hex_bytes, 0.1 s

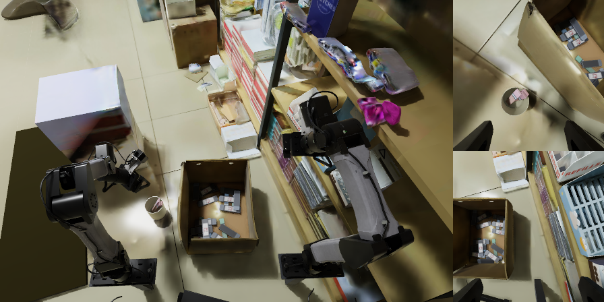R 234 669 452, -2 88 48, 100 0 4, 92. L -329 976 495, 46 84 30, 76 -19 -62, 69. Camera 837, 1 84 55, 100 -1 0

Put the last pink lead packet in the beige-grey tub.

done
